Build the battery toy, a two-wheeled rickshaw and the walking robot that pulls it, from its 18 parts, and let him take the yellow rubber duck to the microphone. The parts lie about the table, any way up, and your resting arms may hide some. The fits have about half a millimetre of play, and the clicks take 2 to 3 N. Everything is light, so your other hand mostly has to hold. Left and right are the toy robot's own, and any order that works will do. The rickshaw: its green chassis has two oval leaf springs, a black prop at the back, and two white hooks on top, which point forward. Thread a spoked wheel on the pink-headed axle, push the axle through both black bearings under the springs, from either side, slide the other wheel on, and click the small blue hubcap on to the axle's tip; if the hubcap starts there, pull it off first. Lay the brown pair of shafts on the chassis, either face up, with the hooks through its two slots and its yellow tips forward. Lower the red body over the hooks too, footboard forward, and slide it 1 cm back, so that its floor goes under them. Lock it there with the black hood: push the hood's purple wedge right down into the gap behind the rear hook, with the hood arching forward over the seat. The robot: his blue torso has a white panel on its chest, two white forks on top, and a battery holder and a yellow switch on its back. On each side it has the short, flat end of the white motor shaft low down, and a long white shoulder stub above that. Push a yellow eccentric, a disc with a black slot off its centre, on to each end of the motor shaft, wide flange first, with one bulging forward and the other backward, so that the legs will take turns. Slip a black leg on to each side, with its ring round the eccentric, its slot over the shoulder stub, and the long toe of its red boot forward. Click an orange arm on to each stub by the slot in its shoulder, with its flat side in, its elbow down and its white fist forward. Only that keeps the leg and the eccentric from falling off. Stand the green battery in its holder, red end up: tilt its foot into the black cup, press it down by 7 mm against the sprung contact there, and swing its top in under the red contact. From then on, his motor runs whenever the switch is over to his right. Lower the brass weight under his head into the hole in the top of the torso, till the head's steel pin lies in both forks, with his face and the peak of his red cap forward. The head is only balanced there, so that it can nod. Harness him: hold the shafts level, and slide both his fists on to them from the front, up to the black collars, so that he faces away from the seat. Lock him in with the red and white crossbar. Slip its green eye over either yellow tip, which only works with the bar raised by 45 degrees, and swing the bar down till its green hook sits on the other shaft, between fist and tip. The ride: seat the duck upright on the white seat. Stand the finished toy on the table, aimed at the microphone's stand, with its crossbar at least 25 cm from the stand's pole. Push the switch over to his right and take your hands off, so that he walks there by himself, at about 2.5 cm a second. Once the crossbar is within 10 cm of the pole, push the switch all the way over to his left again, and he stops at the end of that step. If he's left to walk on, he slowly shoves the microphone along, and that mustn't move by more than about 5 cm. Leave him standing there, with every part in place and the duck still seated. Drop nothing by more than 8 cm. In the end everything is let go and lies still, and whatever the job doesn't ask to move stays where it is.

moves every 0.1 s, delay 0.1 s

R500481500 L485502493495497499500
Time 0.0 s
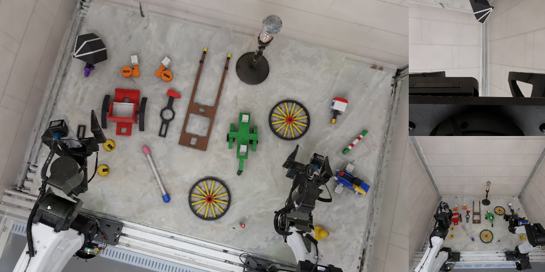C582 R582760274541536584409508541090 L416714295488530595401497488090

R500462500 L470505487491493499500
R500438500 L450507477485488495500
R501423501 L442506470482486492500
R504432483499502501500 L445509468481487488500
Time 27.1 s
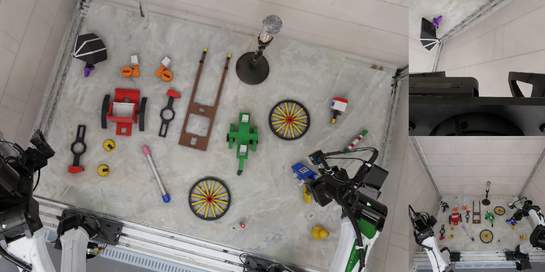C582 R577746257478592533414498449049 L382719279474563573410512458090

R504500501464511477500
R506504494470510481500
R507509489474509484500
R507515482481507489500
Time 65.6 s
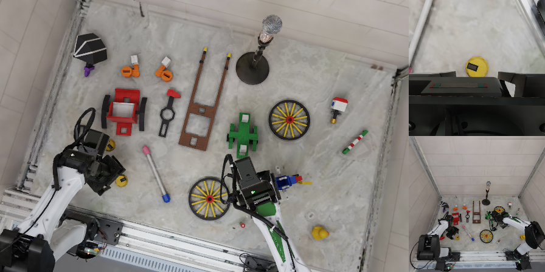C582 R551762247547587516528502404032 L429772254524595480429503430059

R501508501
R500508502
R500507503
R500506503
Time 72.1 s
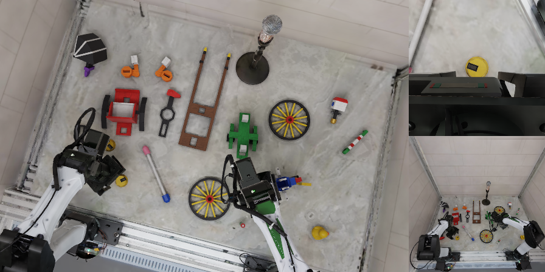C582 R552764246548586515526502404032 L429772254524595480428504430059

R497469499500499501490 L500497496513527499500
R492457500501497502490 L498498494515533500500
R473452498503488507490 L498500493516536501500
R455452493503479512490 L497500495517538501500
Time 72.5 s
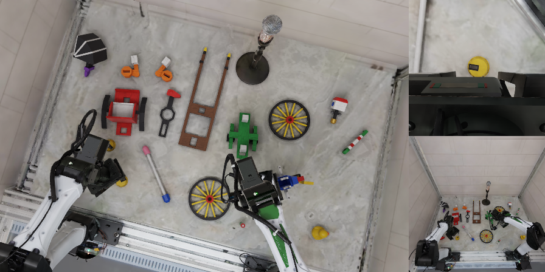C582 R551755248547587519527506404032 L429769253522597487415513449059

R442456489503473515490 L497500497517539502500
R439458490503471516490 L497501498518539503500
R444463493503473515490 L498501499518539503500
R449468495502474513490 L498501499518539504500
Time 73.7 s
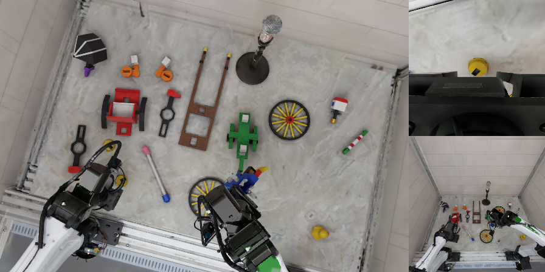C582 R521729242505591542568527432032 L427769246514598511414506551055

R490494504502497504490 L506513512506505500500
R490494504502497504490 L506507511506503499500
R490494504502498504490 L506503510505502499500
R491494504502498504490 L505502508504502499500
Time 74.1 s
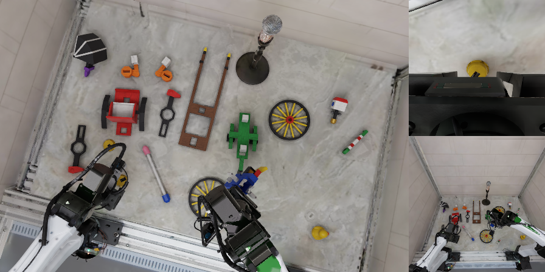C582 R521729242504591541569527433032 L428772248514598513416504555055

R491494504502498504490 L504503506504502499500
R491494504502498504490 L503503506503502499500
R491494504502498504490 L503503506503502499500
R491494504503498504490 L503503505503501500500
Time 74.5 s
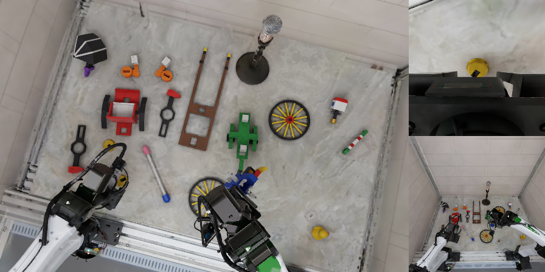C582 R521729242504591541569528433032 L428772248514598514417504556055

R492495504502498503490 L504503505503501499500
R493496504502499502490 L504503505503501499500
R494497504 L503503505503501499500
R495498503 L503503505503501499500
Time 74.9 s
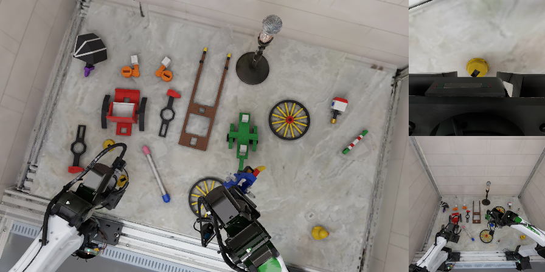C582 R520728242502591542569529434032 L428772248514598514417503556055

R496499503 L503503505
R496499503 L503503505
R496499503 L503503504
R496499503 L504503504
R496499503 L504503504
R496500503 L503504504
R497501502 L503503505
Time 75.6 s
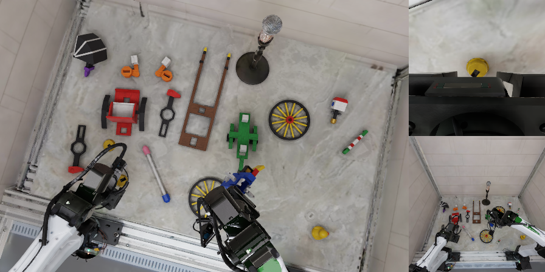C582 R519727242501590543569530434032 L428772248514598514417503556055

R498501502 L503503505
R499502501 L503503505
R499502501 L503503505
R499502501 L503503505
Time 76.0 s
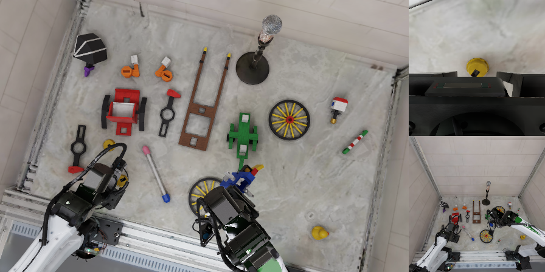C582 R519727243501590544569531435032 L428772248514598515417503556055

R500502501 L503503504
R500502501 L503502503
R500502501 L502502503
R500502501 L502502503
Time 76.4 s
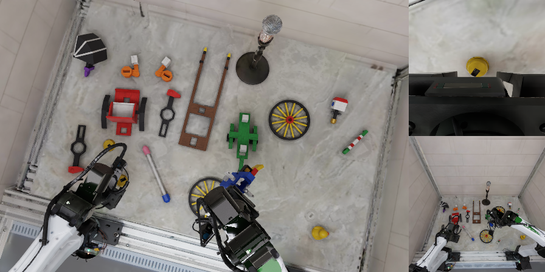C582 R519727243501590544569531435032 L428772249514598515417503556055

R500502501 L502509504
R500502501 L503515506
R500502501 L504518507
R500502501 L504514507
R500502501 L505510509504500499500
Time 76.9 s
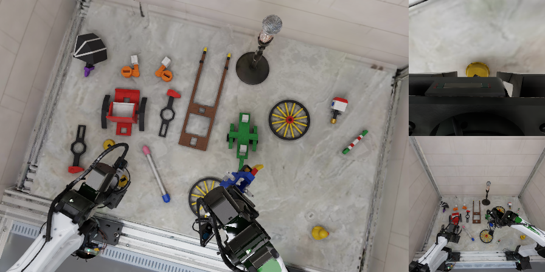C582 R519727243501590544569531435032 L428776248513598513417504556055

L505508509504500499500
L505509508503500499500
L505509507
L504511507
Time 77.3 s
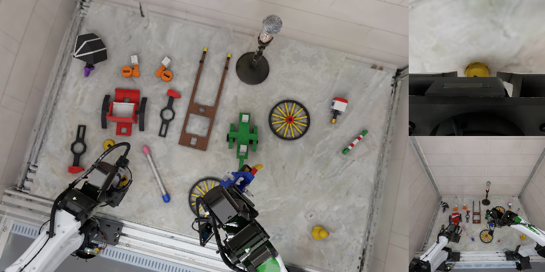C582 R519728243501590543569531435032 L429778250514598515417503556055

L504510506503500499500
L504507506503500499500
L503503506503500498500
L503502505503500499500
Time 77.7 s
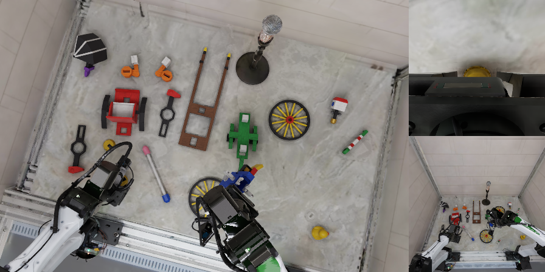C582 R519728243501590543569531435032 L429781250513598514417503556055

L502502504
L502502503
L501502502
L501502502
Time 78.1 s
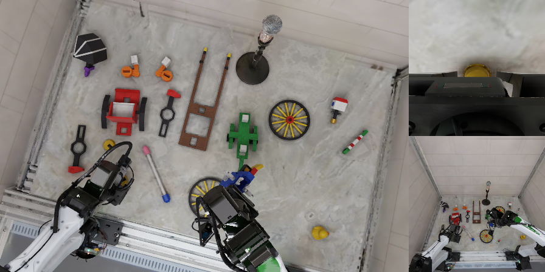C582 R519728243501590543569531435032 L430781251514598515417503556055

L501502502
L501502502
L501502502
L501502502
L501502502
L501502502
L501501502
L501500502
hold
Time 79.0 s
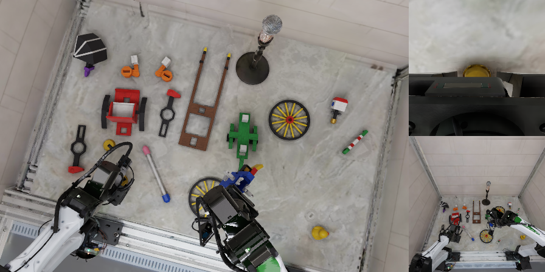C582 R519728243501590543569531435032 L430781251514598516418502557055

hold
hold
hold
L501500500500500499468
L501500500500500499468
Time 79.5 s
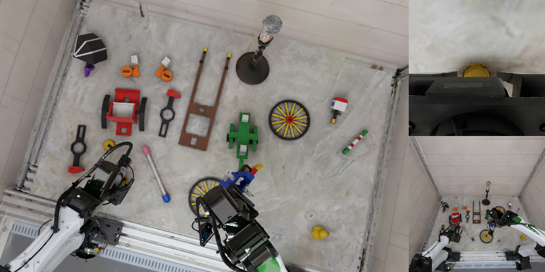C582 R519728243501590543569531435032 L430781251514598516418502557048

L501500500500500500483
L501500500500500500488
L500500500500500500489
L500500500500499500489
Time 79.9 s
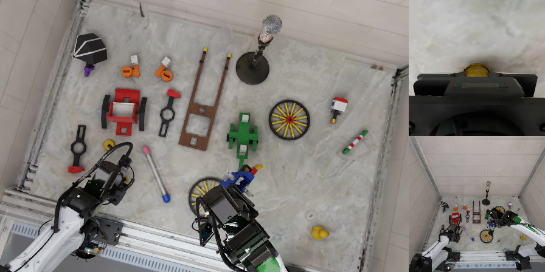C582 R519728243501590543569531435032 L430781251514598516418502557035

hold
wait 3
L500491500
L500482500
L508467502499499496490
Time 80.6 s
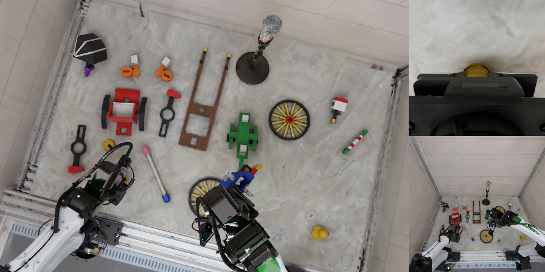C582 R519728243501590543569531435032 L430781251514598517417502556035

L516454504497497493490
L536453504490493484490
L553458502482489477490
L565465499474486472490
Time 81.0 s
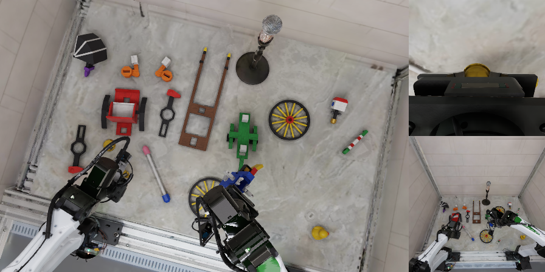C582 R519728243501590543569531435032 L436768255522596518416509553035

L571467499470485470490
L575462500468485470490
L578456503468485469490
L580454505465486470490
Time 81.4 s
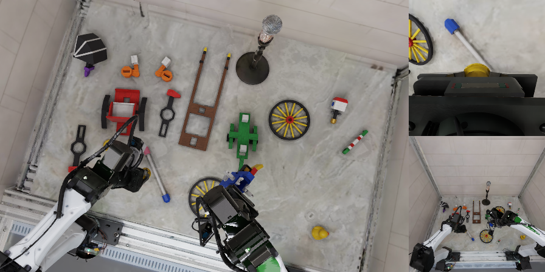C582 R519728243501590543569531435031 L455759257543590497415542533035

L579455504463488472490
L578454504461490474490
L578452503459492476490
L572453502460494479490
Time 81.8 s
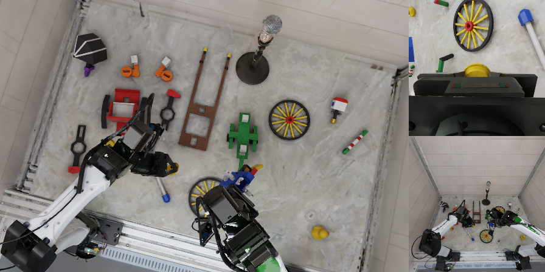C582 R519728243501590543569531435031 L478749261564573477425567504035

L567454501460496481490
L556462496466499485490
L547470492472500488490
L535480486481501492490
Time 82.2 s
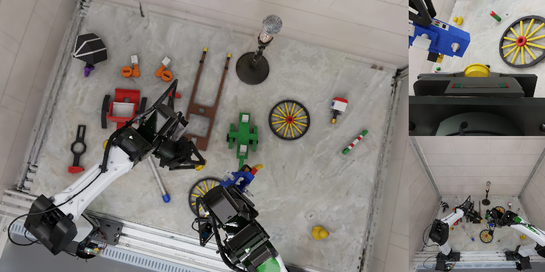C582 R519728243501590543569531435031 L497740264575553461436573476035

L526487485487501494490
L517490490492501495490
L510493496495501495490
L505495498496501496490
